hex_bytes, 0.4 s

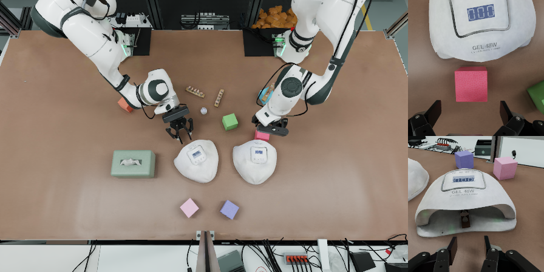R -91 1019 328, 35 59 -73, -90 -1 -44, 45. L 297 963 375, 2 100 -1, -97 2 22, 89. Camera 1065, 0 95 32, 100 0 0

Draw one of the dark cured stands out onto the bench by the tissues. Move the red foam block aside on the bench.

7E77FA8218008008007D080D7EE80C8067F17FA000
